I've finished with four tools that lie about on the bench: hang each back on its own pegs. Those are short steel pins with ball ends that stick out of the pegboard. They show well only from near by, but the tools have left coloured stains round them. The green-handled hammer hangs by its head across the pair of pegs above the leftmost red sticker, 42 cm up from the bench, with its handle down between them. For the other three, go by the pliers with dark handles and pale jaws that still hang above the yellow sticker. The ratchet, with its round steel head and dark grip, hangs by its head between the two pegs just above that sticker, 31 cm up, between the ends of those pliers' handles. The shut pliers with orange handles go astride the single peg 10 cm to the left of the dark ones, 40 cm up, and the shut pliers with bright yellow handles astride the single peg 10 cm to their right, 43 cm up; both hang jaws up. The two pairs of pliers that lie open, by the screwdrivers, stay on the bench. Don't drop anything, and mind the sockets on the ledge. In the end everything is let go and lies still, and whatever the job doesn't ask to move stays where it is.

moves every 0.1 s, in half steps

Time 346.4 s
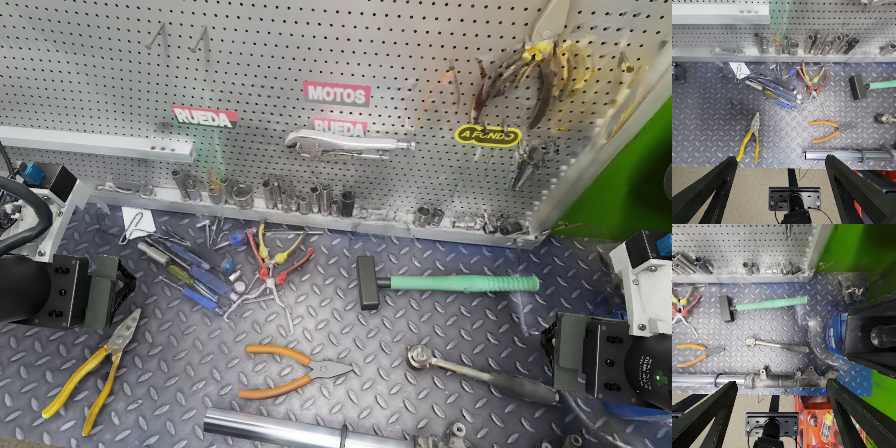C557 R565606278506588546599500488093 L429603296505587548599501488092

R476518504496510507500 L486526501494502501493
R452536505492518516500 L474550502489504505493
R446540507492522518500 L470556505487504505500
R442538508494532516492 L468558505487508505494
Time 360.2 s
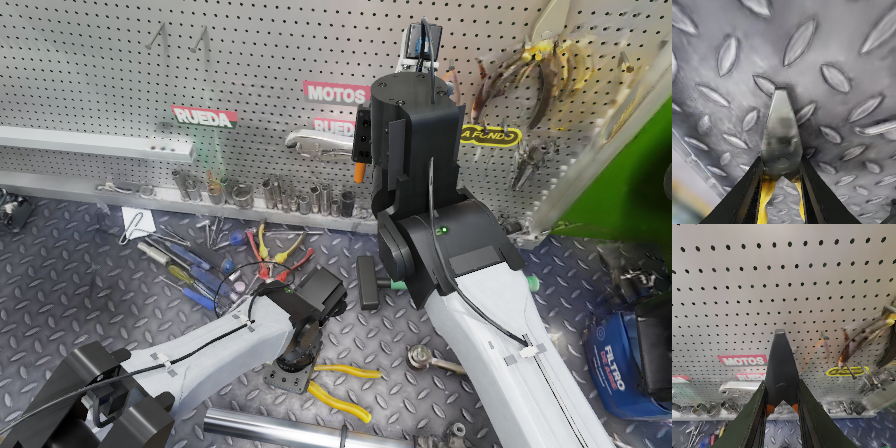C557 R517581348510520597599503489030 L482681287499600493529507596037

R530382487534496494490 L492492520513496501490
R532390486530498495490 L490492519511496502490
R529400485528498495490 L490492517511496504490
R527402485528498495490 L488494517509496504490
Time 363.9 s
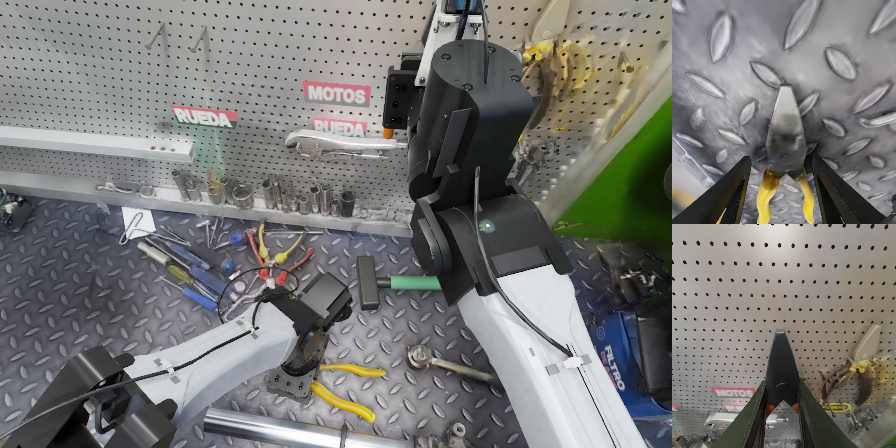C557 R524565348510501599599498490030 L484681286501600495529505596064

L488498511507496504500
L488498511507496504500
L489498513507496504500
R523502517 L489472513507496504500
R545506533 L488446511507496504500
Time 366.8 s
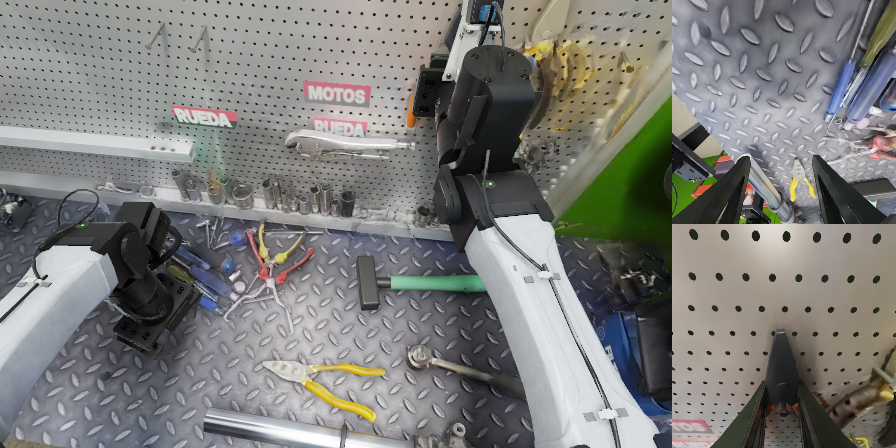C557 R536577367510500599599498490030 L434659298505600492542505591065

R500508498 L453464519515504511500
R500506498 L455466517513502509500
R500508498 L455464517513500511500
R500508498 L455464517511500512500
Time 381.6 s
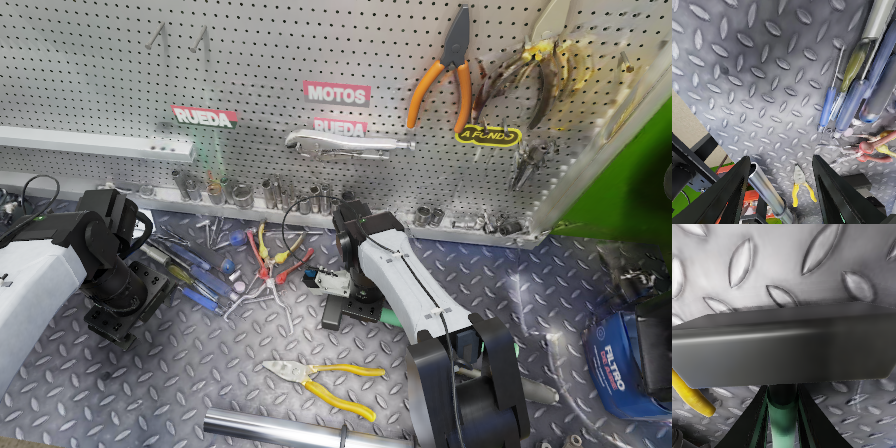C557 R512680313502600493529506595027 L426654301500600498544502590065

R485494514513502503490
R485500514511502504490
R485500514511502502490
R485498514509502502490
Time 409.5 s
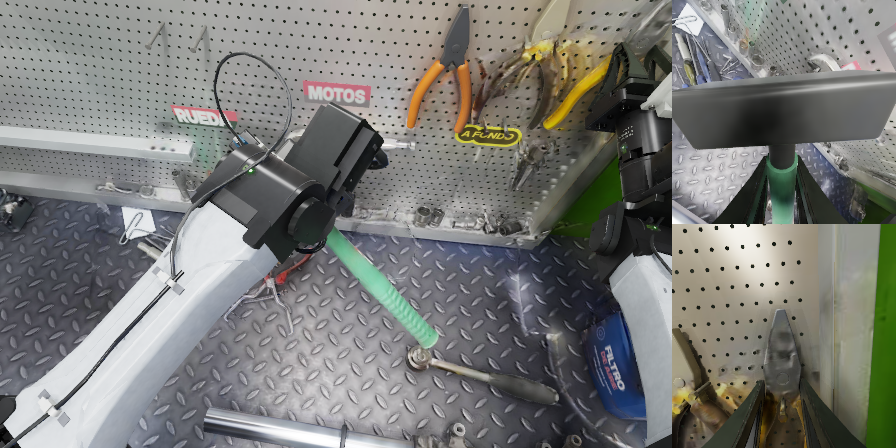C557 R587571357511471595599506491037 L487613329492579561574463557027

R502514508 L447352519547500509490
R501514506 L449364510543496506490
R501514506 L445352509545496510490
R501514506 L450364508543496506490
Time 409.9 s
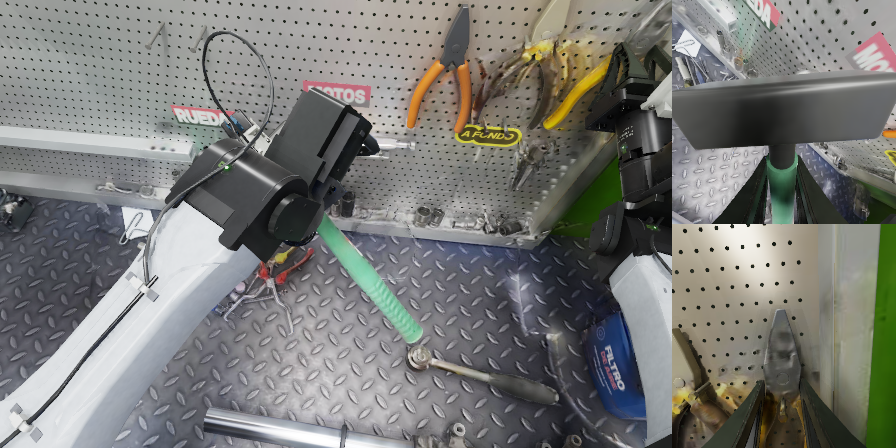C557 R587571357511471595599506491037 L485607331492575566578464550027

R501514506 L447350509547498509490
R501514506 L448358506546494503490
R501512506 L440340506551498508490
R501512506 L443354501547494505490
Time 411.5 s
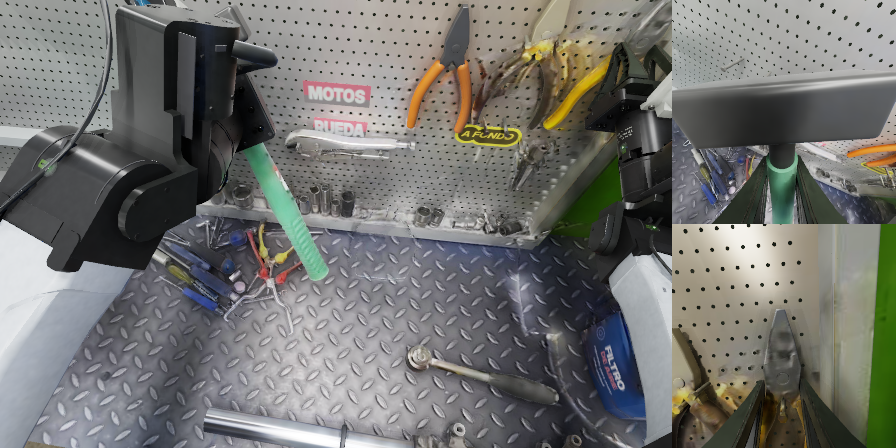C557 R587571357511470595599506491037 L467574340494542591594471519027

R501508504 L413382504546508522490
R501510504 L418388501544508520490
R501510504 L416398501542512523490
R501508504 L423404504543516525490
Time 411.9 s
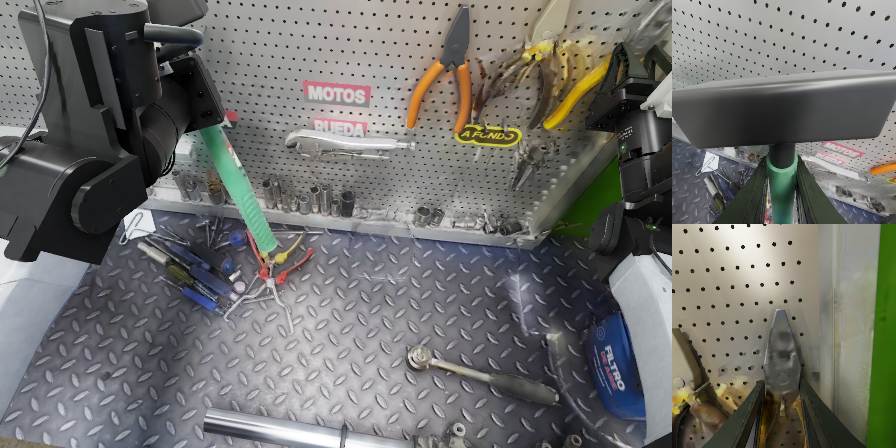C557 R587571357511470595599506491037 L454571347494531595597479513027

R501510504 L431408504542520523490
R501510504 L443412501540520523490
R501508504 L460412497542522521490
R501508504 L477406491541524519490
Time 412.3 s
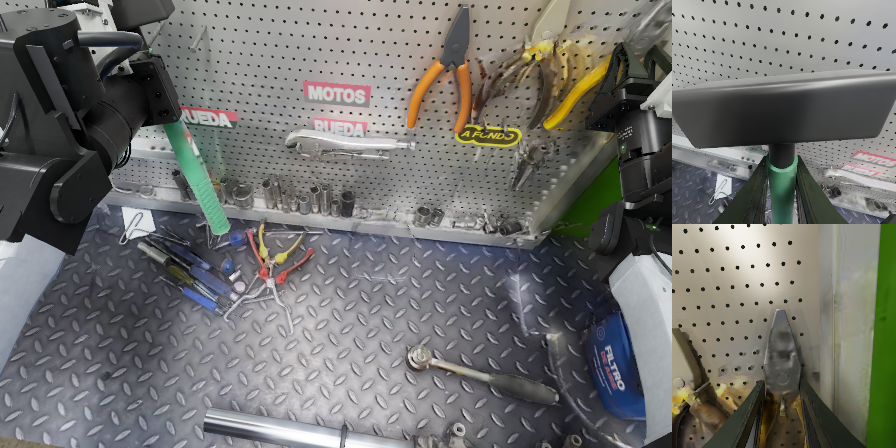C557 R587571357511470595599506491037 L441574354497524597599489506027

R501510504 L488400484541524517490
R501508504 L495396479540520513490
R501508504 L505394478540518513490
R501508504 L511396479540516511490
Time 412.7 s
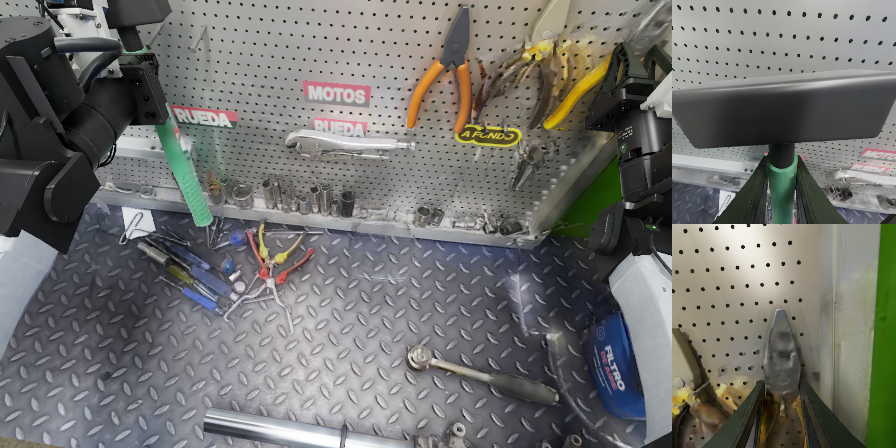C557 R587571357511470595599506491037 L439574357503519598600495498027

R501508504 L514398482540514513490
R501508504 L515402484540514513490
R501508504 L511406487538512514490
R501508504 L510414489536512512490
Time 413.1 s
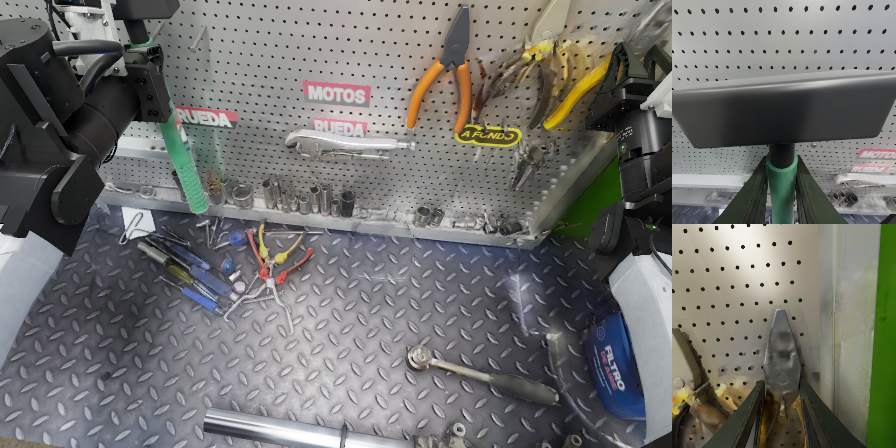C557 R587571357511470595599506491037 L442571358508512599600502492027

R501508504 L505416488533510509490
R501508504 L503422487530506503490
R501508504 L501426485527504502490
R501508504 L501428485525504500490
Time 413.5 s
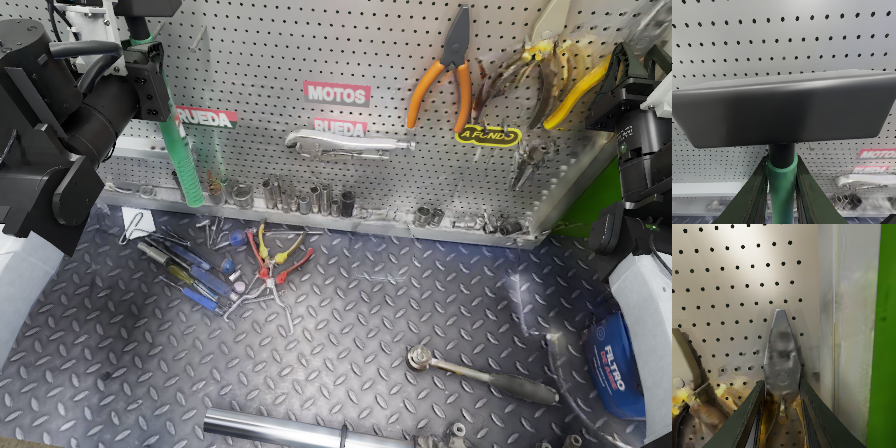C557 R587571357511470595599506491037 L442571358510510599599504490027

R501508504 L501426485525504500490
R501508504 L501422485527504500490
R501510504 L501428485525502500490
R501510504 L501440485518502500490
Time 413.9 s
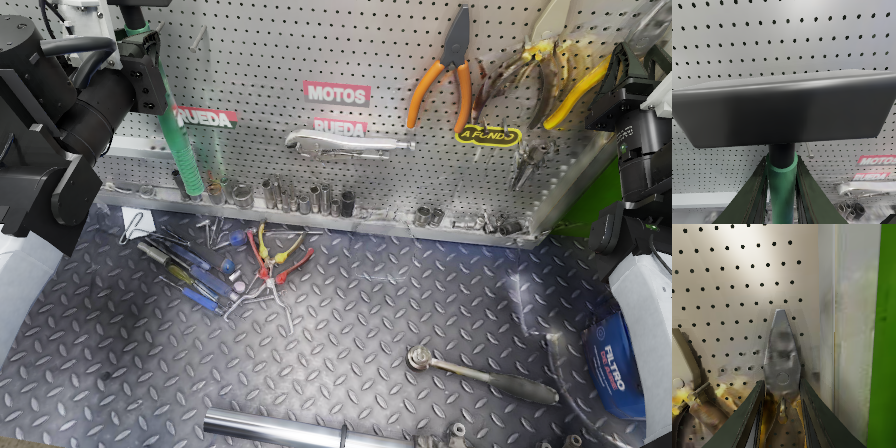C557 R587571357511470595599506491037 L442567358511504599599505489027

R500508502 L501454485512502499490
R501508504 L501458485510500500490
R501510504 L499460486510500500490
R500508502 L499462486510500500490
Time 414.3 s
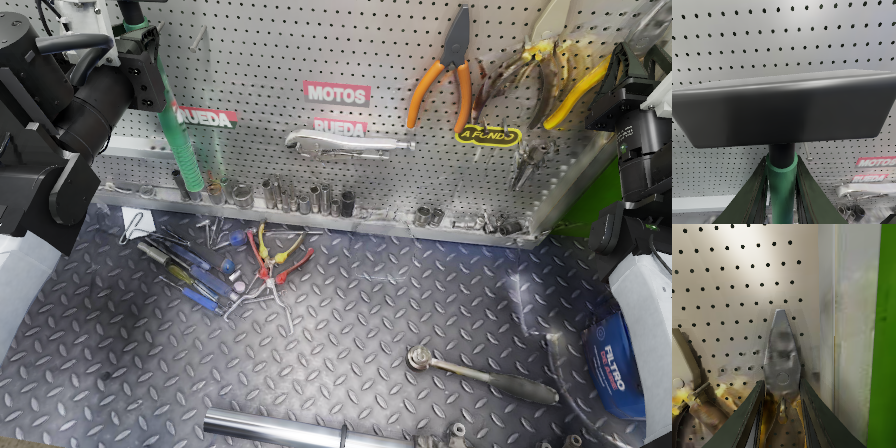C557 R587571357511470595599506491037 L442565358512502599599505488027

R500508502 L499470488508500498490
R500508502 L497478488
R500508502 L498484490
R500508502 L498488492
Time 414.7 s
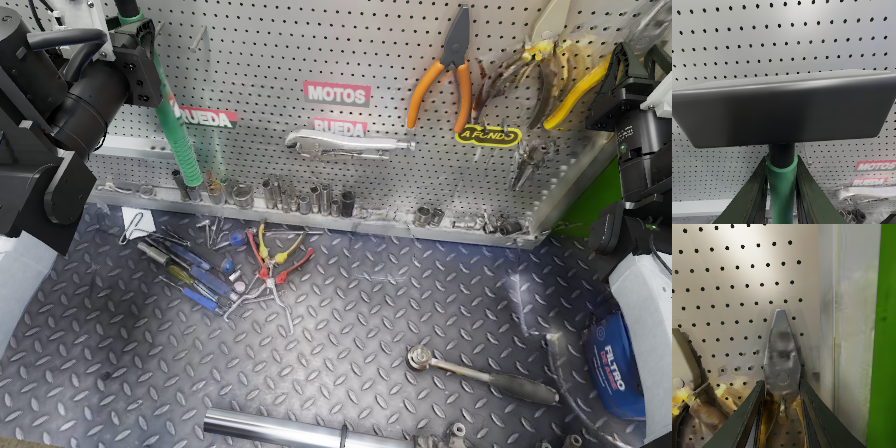C557 R587571357511470595599506491037 L442563358512500599599505488027

R500508502 L500490492
R500506502 L501492494
R500506502 L501496498
R500506502
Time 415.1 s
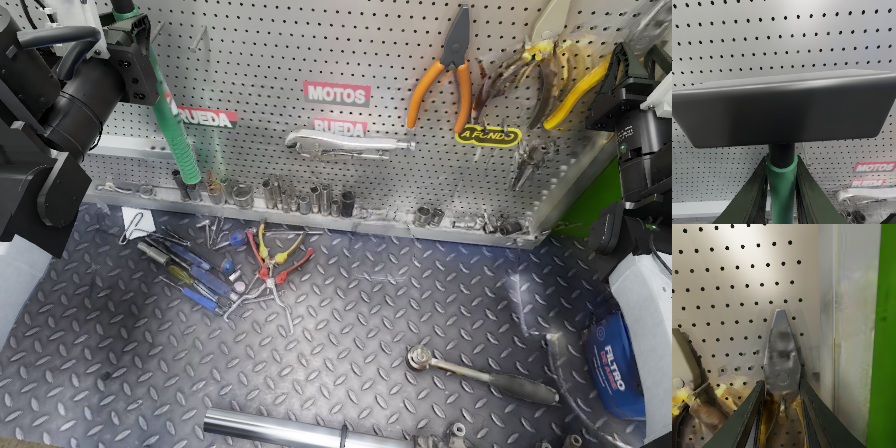C557 R587571357511470595599506491037 L442561357512499599599506488027

R500506502 L500504502
R500506502 L501506504
R500506502 L501506504
R500506502500500500519 L501506504
R500506502500500500519 L501506504
R500508502498500500517 L501506504
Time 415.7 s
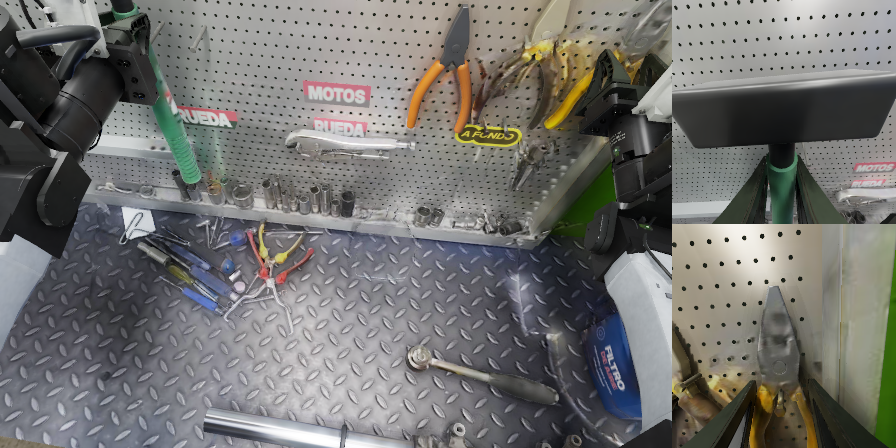C557 R587575360510474596599507491055 L442561357512499599599505488027

R497480488 L500506502
R500468482508504498500 L500506502
R500468482508504498500 L500506502
R500468484508504498500 L500506502
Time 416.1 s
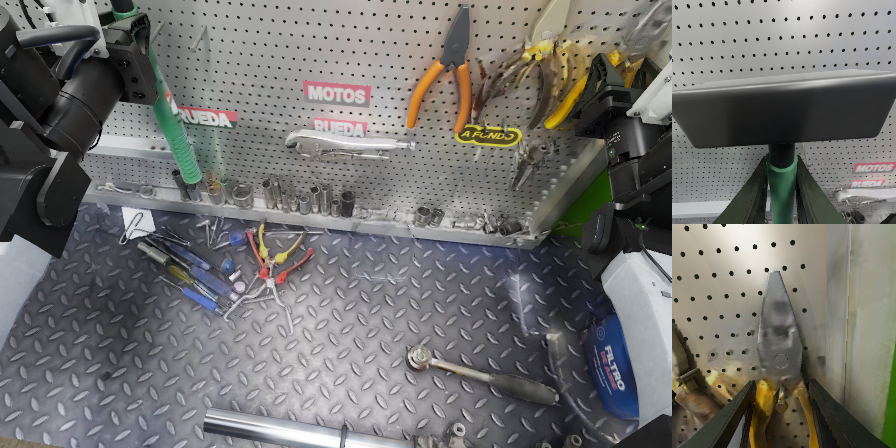C557 R587576360510474596599507492055 L442561357512499599599505488027

R499462461506502499500 L509528520
R495456437506502499500 L516552539
R493454444508502498500 L514558540
R488452431505502495500 L517600554484498500490
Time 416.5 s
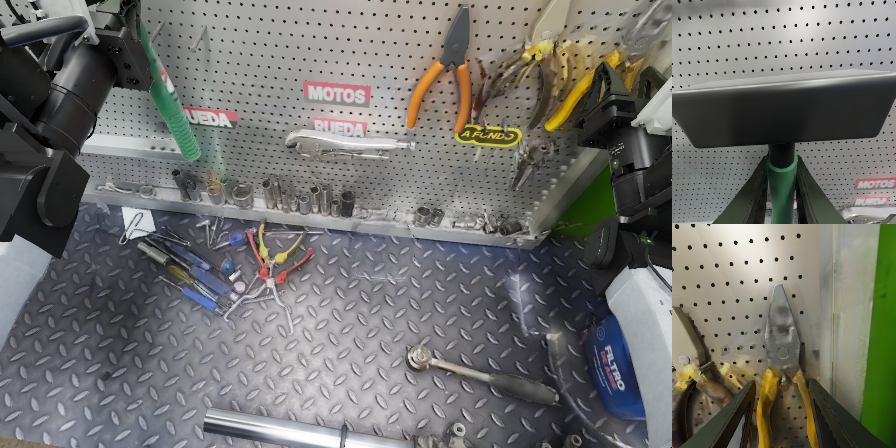C557 R586576354511476596599507491055 L442554356512488599599506489027

R487464419500502492500 L521636571476500502490
R493468434500502492500 L519634570474500502490
R493462444502500491500 L514636567472498503490
R479490447488496484500 L512642569474498502490
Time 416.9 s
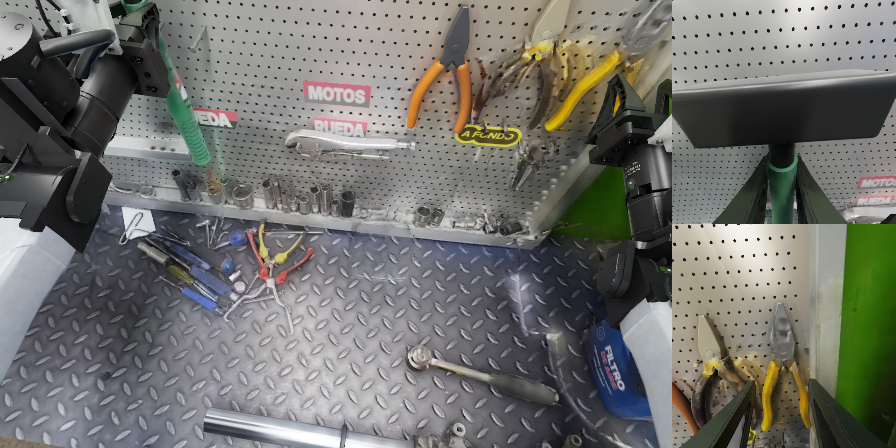C557 R586575345513479597599505488055 L444561361513490599599506488027

R468518442472492478500 L513642573478498501490
R470500454483490479500 L511628563480498501490
R461494456488484474500 L511636563476498502490
R455516457479478472500 L511638563478498501490
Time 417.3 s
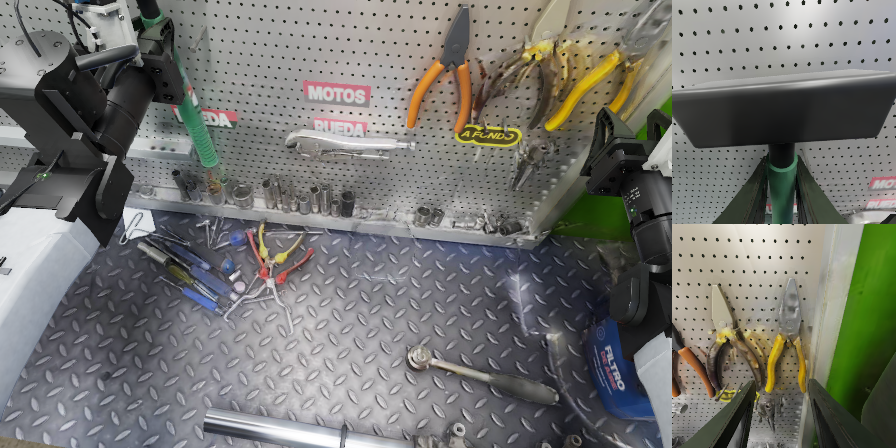C557 R582581338509495599600497491055 L445568366513490599599505488027

R449544457470474470500 L510634561480498501490
R446542455474470467500 L510636557478498501490
R457514467487474472500 L509624547476498502490
R459514467487472472500 L508622541478496501490
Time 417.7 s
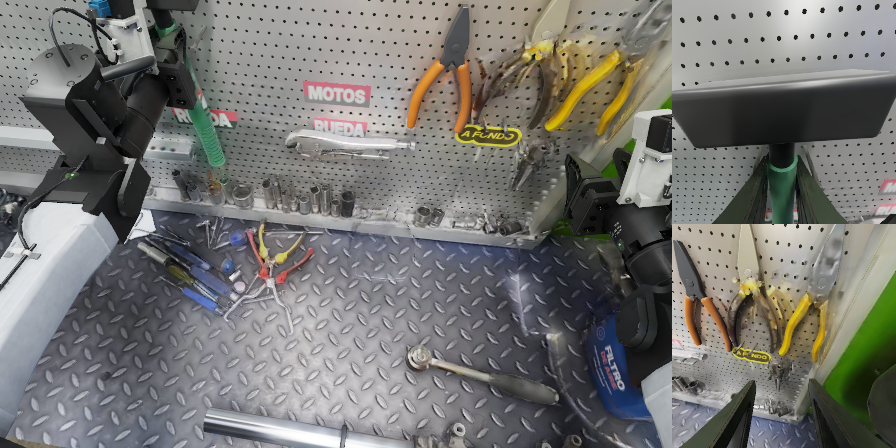C557 R576592332499513599599485503055 L446573370513490599599505487027

R458526461481472474500 L505626538478496501490
R464516468487476478500 L504618534478496501490
R463516466488474476495 L505606530478498501490
R464528461483472473495 L505596528480498501490
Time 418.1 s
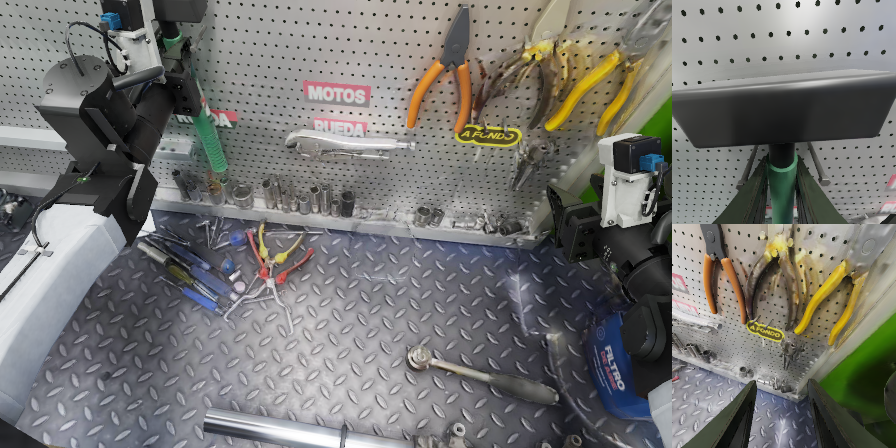C557 R572601327491529595596479516053 L446577371513491599599505487027

R470518468489476478500 L504592526480498503490
R471518466488474476500 L504592526480498503490
R470530460482472476500 L504592526480498503490
R476514469491476478500 L504584524482498502490
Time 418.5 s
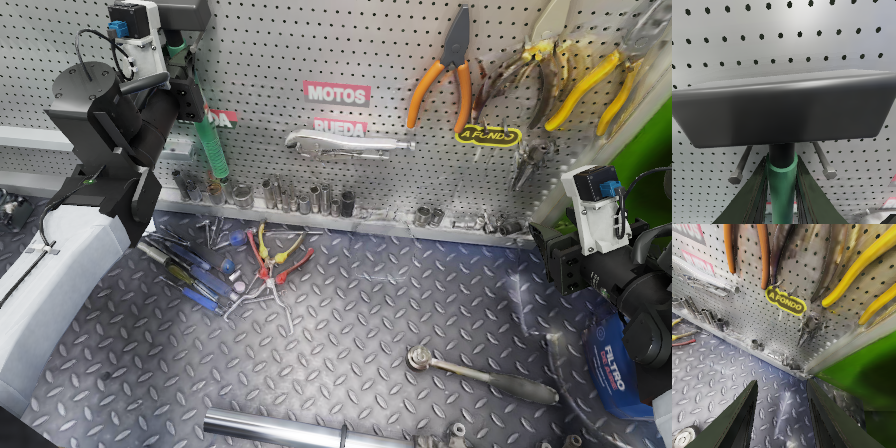C557 R569611320485545588592474529051 L446583373513495599599505488027

R479508472492474475500 L504562518486498501490
R479518464486472475500 L504526507494498501490
R480528458479468472500 L505520503
R485522462482466469500 L505520503
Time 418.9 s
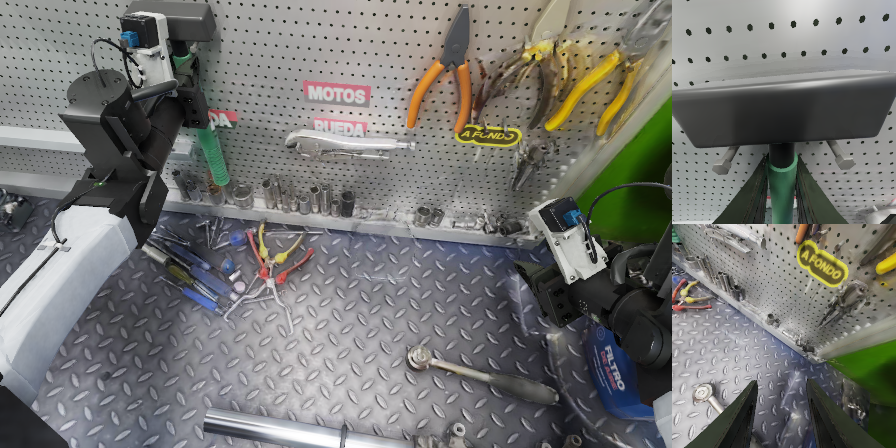C557 R565622311479563575585474546051 L445586374511497599599505489027

R491518469484466467500 L505520503
R494524475482466467500 L505520503
R494534475478466468500 L505518503
R496544476477468471500 L505518503
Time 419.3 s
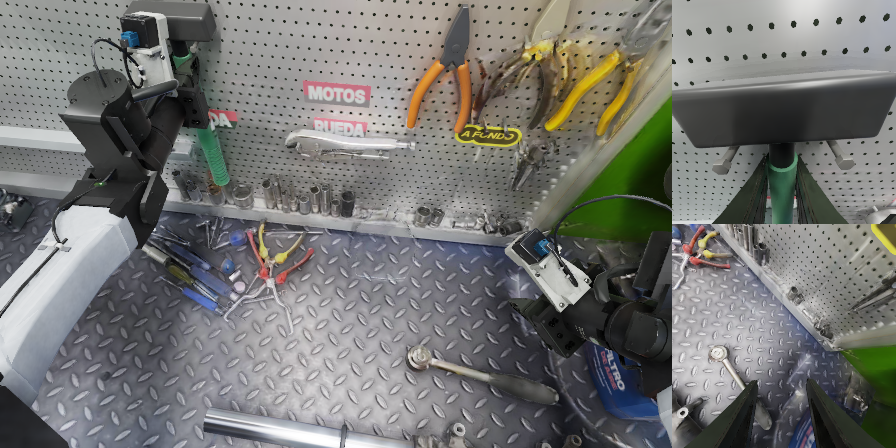C557 R564630302478578558574474562051 L445586374511497599599505489027

R490546476475466471500 L505518503
R486546477473466472500 L505518503
R486548477473468472500 L505518503
R491550478473470472500 L503518503
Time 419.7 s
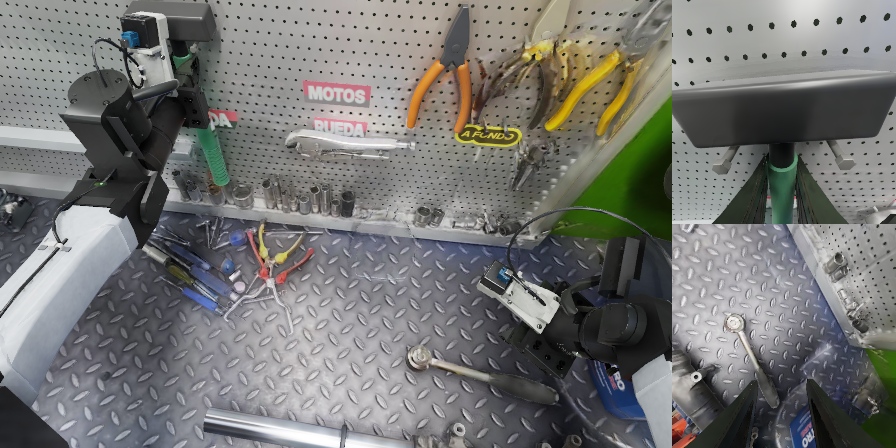C557 R561640294481590538560480577051 L445586374511497599599505490027

R490552474471470472500 L503516503
R488560468466472471500 L503518503
R489564470467472473500 L503516503
R489562472470474476500 L503516503
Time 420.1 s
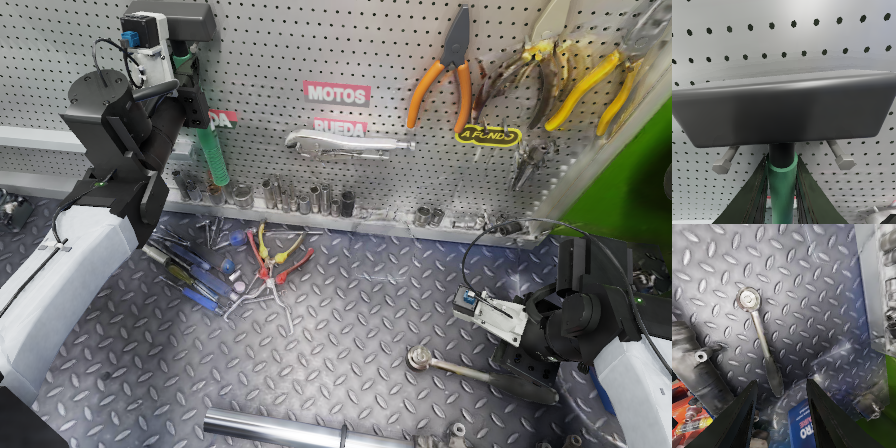C557 R560649289491597520546486588051 L445586374510497599599505490027

R493554477473478482500 L503516503
R494546483478480487500 L503516503
R494540491484484492500 L502514501
R492534494486486495500 L502514501
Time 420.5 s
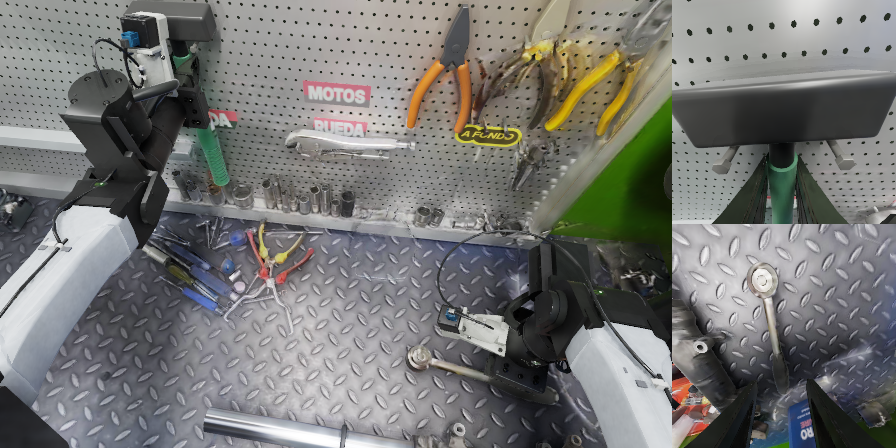C557 R560655286498600509537493593051 L445586374510497599599505490027

R491530496487486497500 L502514501
R491526498489488498500 L502514501
R489526498489488498500 L502514501
R489526498490488500500 L502514501
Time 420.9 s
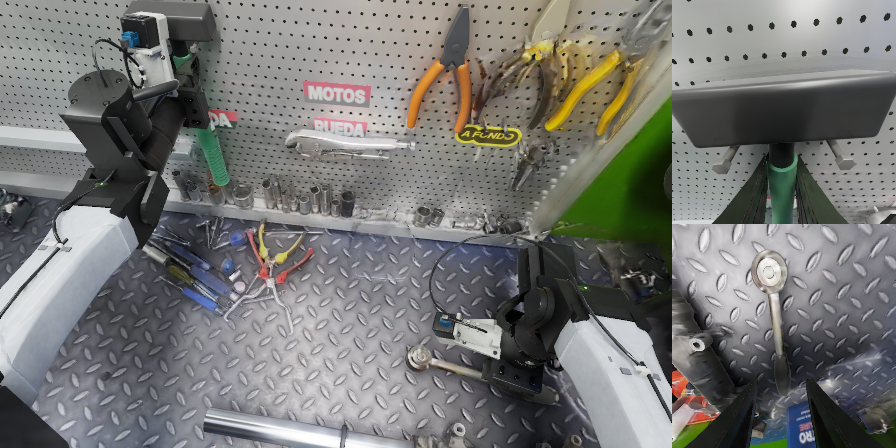C557 R560658285500600504533496594051 L445586374510496599599505490027

R489526498490488500500 L502514501
R489520498492492502500 L502514501
R490514500494494501500 L502514501
R488510503497496503500 L502514501
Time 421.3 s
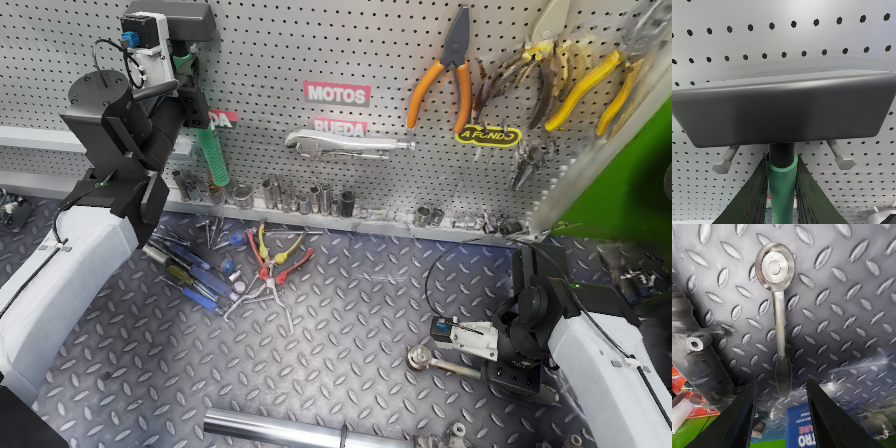C557 R560660284501600501531498595051 L445586374510496599599505490027

R488510503497496503500 L502514501
R488510503497496503500 L502514501
R488510503497496505500 L502514501
R490506502 L502514501
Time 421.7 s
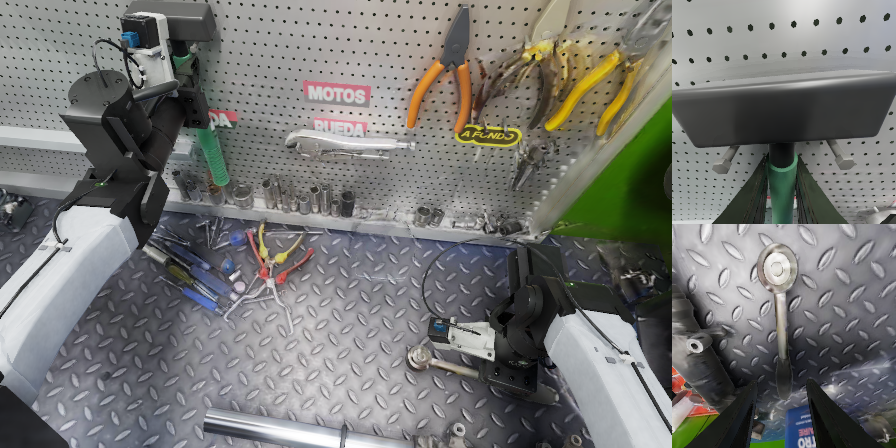C557 R559661284501600500530500596051 L445586374510496599599505490027

R493502504 L502514501
R495500503 L502514501
R495498503 L502514501
R495498503 L502514501
